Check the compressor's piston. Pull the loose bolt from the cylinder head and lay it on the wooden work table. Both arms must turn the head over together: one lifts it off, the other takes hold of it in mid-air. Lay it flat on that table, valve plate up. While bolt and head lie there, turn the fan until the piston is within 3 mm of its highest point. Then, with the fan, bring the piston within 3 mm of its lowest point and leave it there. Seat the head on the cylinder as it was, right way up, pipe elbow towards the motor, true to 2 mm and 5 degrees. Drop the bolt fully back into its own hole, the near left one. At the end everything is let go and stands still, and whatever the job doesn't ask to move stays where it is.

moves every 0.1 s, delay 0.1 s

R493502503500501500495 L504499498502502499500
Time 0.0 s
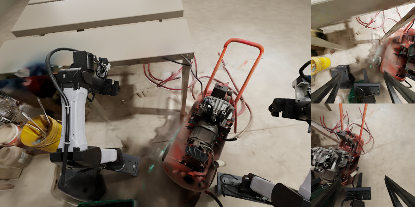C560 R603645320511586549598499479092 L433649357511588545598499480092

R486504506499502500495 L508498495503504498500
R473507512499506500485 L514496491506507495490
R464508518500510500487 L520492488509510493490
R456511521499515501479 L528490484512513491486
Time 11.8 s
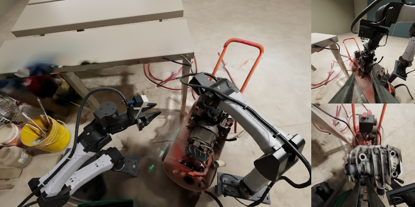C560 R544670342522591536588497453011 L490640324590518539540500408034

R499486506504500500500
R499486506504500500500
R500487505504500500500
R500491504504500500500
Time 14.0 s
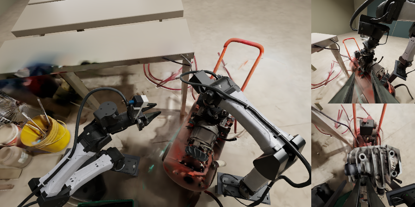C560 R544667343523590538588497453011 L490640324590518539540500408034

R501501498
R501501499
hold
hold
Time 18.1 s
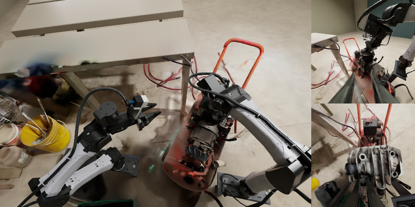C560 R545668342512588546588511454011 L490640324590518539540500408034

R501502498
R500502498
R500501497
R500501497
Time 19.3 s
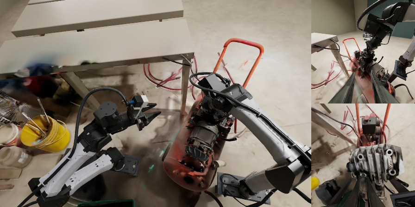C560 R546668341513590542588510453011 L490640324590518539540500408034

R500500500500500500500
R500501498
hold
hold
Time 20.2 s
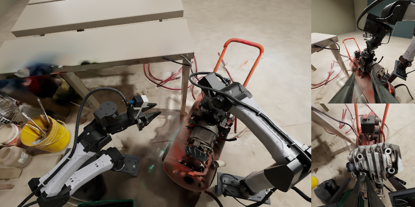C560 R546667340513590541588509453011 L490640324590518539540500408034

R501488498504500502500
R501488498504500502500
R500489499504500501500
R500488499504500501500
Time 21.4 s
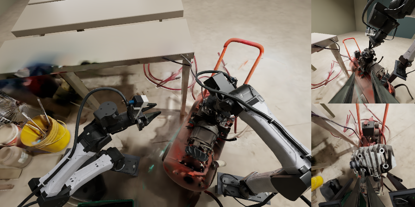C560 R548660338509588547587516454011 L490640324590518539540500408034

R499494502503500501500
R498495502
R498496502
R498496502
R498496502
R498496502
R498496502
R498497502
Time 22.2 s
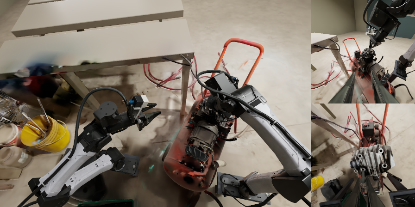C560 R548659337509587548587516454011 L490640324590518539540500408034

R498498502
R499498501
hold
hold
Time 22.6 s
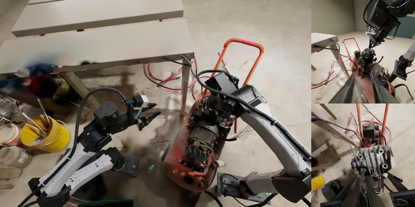C560 R548659338509587549587517454011 L490640324590518539540500408034

hold
R497492501500499501500 L502501501
R494485501500498502500 L504502502
R487481500499493507500 L506503504
R479484500497488511500 L508505505
R470493499495480518500 L512508507
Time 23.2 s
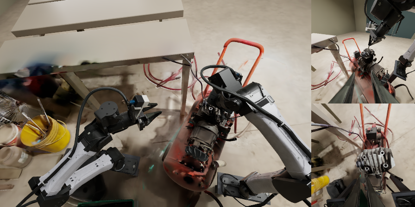C560 R545649338501584554587526457011 L492640324591517539539500408034

R465501499495473523500 L515510508
R461505497495468527500 L516512509
R458507489494464528500 L516513510
R456507486494462530500 L515511509
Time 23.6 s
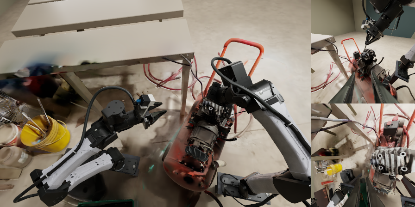C560 R538646341473580553585545474011 L496643326591517538538501408034

R454506485494462531500 L513510509
R455504483495461532500 L512509508
R455503484495462532500 L512508507
R459506485494465530500 L510507506
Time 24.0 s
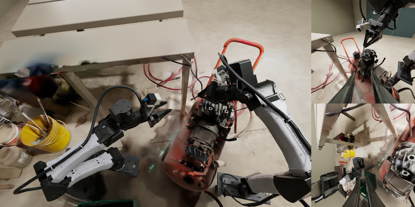C560 R527644340433564537569572503011 L502646329591518538539501408034

R464508486493468527500 L507506505
R473507486494474522500 L505505504
R480505488495479518500 L505505503
R487506489495485512500 L503502502
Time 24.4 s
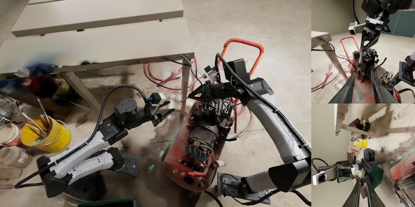C560 R519643339415549520552584514011 L504648330590519538539500408034

R493508492496490508500 L502502501
R496509495496493505500
R497511496496495504500
R498512497496495503500
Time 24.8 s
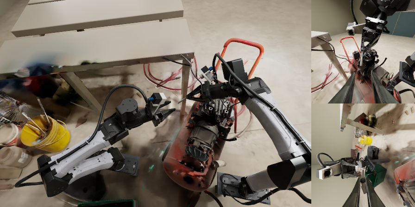C560 R517642338411543514545587518011 L505648330590519539539500408034

R498512497496496502500
R498510497496497502500
R499507498497498501500
R499504499
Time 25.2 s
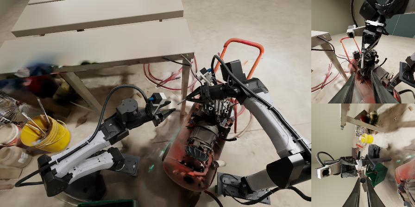C560 R517645337410542510543589516011 L505648331590519539540500408034

hold
hold
hold
L505501502
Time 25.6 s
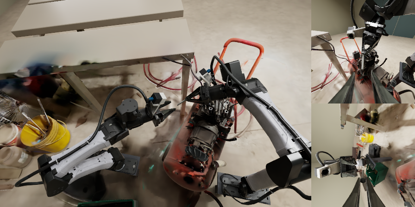C560 R517645337409541509542589516011 L505648331590519539540499408034

L509501504
L513503506
L515502507
L516500508500500499495
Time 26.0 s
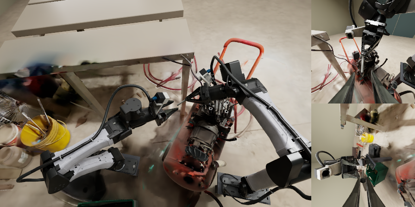C560 R517645337409541509542589516011 L508650332590520538539499408034

L515496508500499499495
L514494508
L513490507
L509483506503500496500
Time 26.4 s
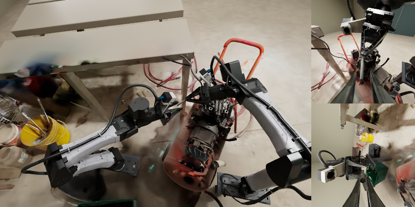C560 R517645337409541509542589516011 L514655334590523538539498408030

L505479504503500496500
L502479502503500496500
L502479502503500496500
L502480502503500497500
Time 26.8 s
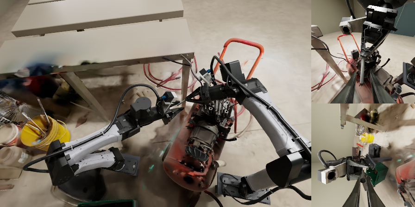C560 R517645337409541509542589516011 L514655334590522538539498408030

L502480502503500497500
L501484502502500497500
L500493501
L500498500
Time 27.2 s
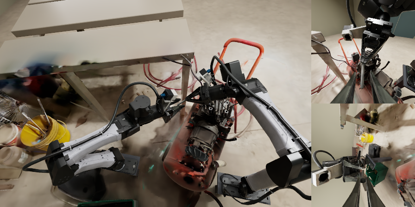C560 R517645337409542509543589516011 L515651335590519539539499408030

L500498501
L500498501
hold
hold
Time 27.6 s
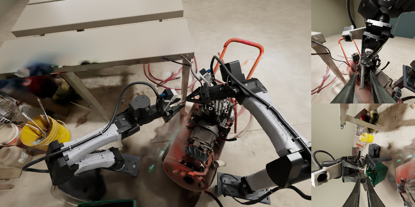C560 R517645337410542509543589516011 L515650335590518539539499408030

hold
L500500500500500500495
L500500500500500500495
L500500500500500500490
L500500500500500500490
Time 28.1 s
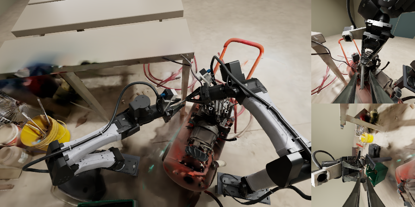C560 R517645337410542509543589516011 L515650335590518539539499408022

L500501500500500500490
L500500500500500500492
L500501500500500500493
L500500500500500500495
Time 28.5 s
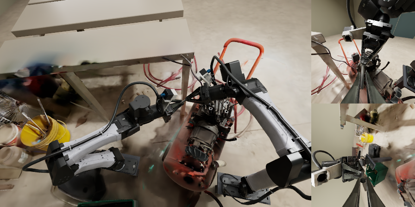C560 R517645337410542509543589516011 L515650335590518539540499408009

L500501499500500500495
L500500499500500500495
L500500500500500500495
L500500500499500500505
L500501500
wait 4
R500499500500500500515
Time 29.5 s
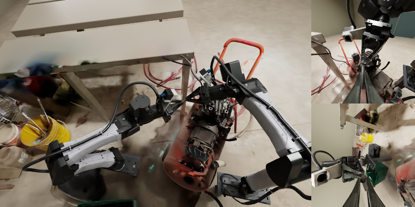C560 R517645337410542509543589516011 L515650335590518539539500408007

R500499500500500500515
R500499500500500500510
hold
hold
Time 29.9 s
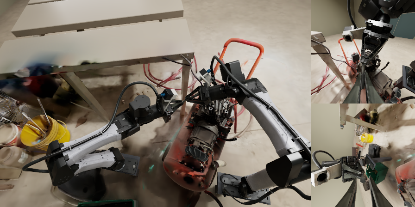C560 R517645337410542509543589516025 L515650335590519539540498408007

hold
R506497502 L493499497
R511494505 L486497494
R517490509503501498500 L474490497501497501500
R519487511506501496500 L464485503500494501500
R522491510508505487508 L456479520498488503500
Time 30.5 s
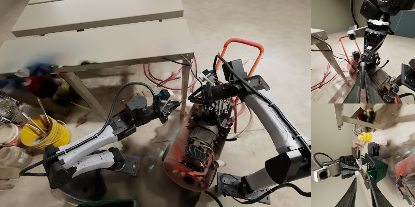C560 R521646337411545508546589509025 L510650334589522541542497409007

R526498510510508480508 L453470534496484503500
R531505511511512472510 L451463543496480503500
R536509512511515467507 L450463545495480504500
R539508512511517463510 L450467546494480505500
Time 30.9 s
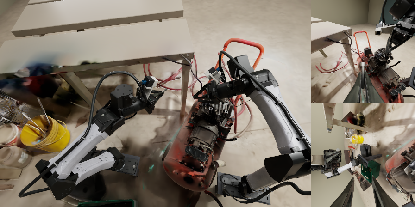C560 R529648339426565517566575505039 L490641349573534559565494424007

R542506511511518462507 L450470547494479506500
R541504509511518461511 L451470547494480506500
R543503509511519461508 L450470548494479507500
R544501509511520462510 L453474553495479507500
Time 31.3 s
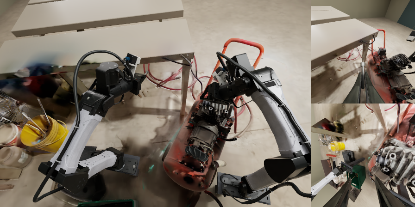C560 R539654340459587528590543497052 L472632366553547571583492444007

R546499509511521462507 L457479556495479508500
R542497509510519466508 L467489559495481508500
R538495509510517470505 L474497561495482508500
R530497509509514478500 L482503560496484506500
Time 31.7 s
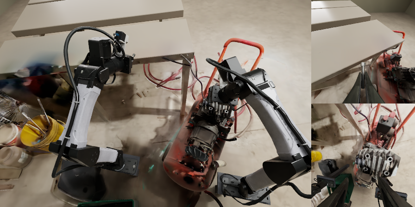C560 R548657340491593535598514486062 L462627383536554576592494461007

R523500508507511483500 L486507558496484506500
R515505506505508489500 L488509546497488504500
R509510504504505493500 L490510537499491503500
R506507502503503495500 L491509524500494501500
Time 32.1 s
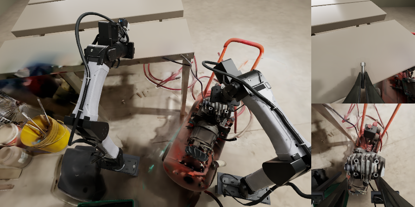C560 R553659342509592539598500478063 L459630401523560577596498473007

R504500500503502497500 L492508518500496501500
R503494500504502498500 L494504512501497500500
R502494500504502499500 L495500508
R502494500503501499500 L496499505
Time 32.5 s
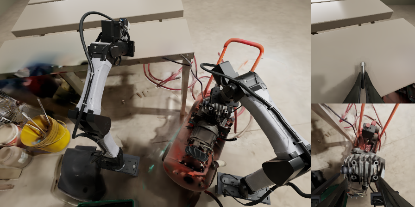C560 R554661343511592538597498477063 L458633406520561577597499476007

R502494500503501499500 L496499504
R502494500503501499500 L496499504
R502495500 L496499504
R501498499 L497500503
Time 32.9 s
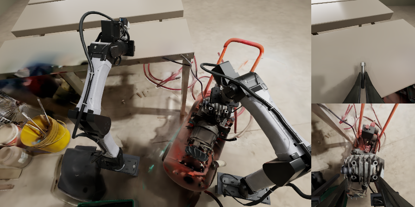C560 R554660343512591540597497476063 L458632407519560577597499476007

R501500500 L498501502
R500501500 L499502502
L500502501
L500502501
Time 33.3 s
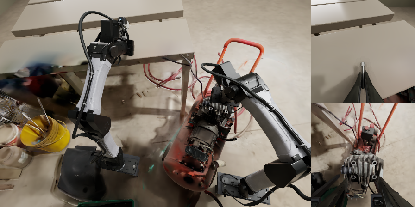C560 R555660343513590541597497476063 L457632407519560578597499477007

hold
hold
L501503500
L500505500
L500509499
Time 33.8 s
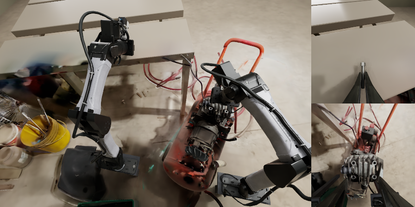C560 R555660343513590541597497476063 L457632408519559579597499477007

L500514497
L499514495
L499509493
L499506492
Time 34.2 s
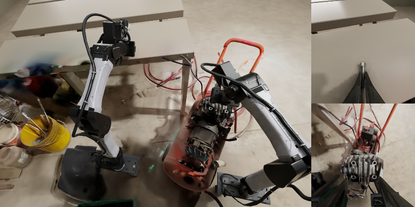C560 R555660343513590541597497476063 L457636409518560578597499477007

L499504491
L498506491
L498508491
L499511491
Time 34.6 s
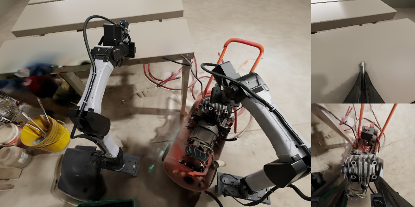C560 R555660343513590541597497476063 L457637410519558579597499477007

L499513491
L499513491497500501500
L499513491496500501500
L499513491495500501500
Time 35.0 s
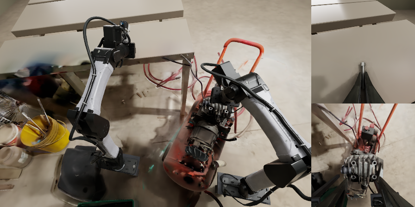C560 R555660343513590541597497476063 L457637409519557580597499477007

L499513492495500501500
L499512492495500501500
L500500500500500500500
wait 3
L500501500500500500520
L500501500500500500520
L500501500500500500512
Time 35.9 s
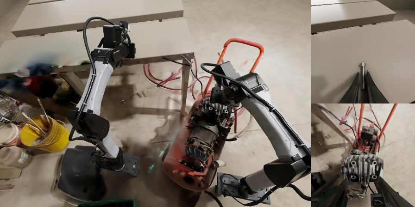C560 R555660343513590541597497476063 L457637409519557580597499478025

hold
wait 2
R500507500 L500495497
R500514499 L500490495
R501522497499500500492 L500482492
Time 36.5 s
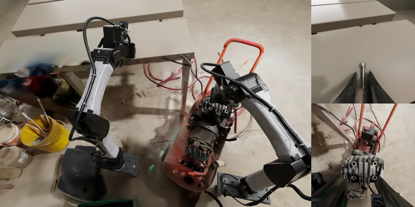C560 R554661343513590541597497476063 L457637409519557580597499478026

R502522495500499500492 L501474490
R502514494501500500495 L502470493
R503506494 L503468497504500499500
R502502495 L503478500504500499500
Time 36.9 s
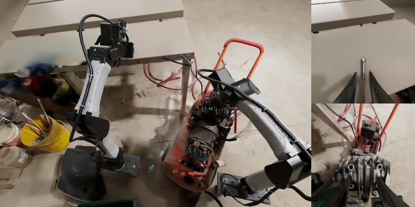C560 R554670343514591539597496476056 L456633405518559579598499478026

R502502496 L504486503503501499500
R502501496 L504490503
R502500496 L504490503
R502500496 L504490502503501499500
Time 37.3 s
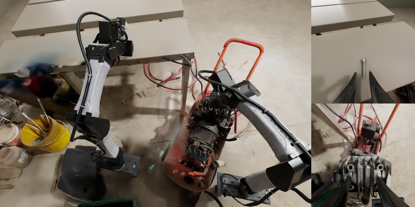C560 R554670343513590541597497476055 L456631405518559579598499479026

R502500496 L504489502503501499500
R502500496 L503490502
R502500496 L503493501
R502500496 L503498500
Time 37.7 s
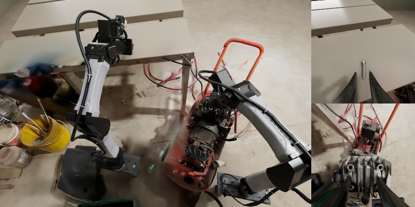C560 R554670343513590541597497476055 L456628406518557580598499479026

R501500497 L502501500
R501500498 L502501500
L502501500
hold
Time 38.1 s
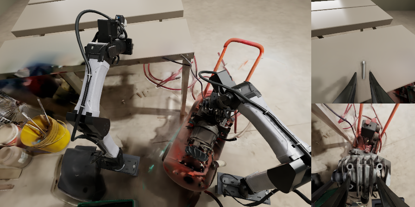C560 R555670343513590541597497476055 L456628406518557580598499479026

hold
hold
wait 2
R500500499500500500460
R500500499500500500460
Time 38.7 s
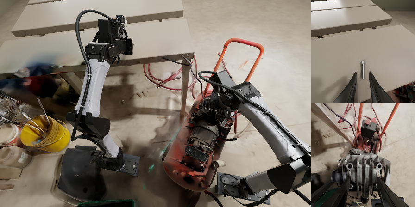C560 R555670342514590541597496476048 L456628406518557580598499479026

R499501501500499501461
R498501500500499502460
R498501500500499501460
R498494500 L500499494501500500500
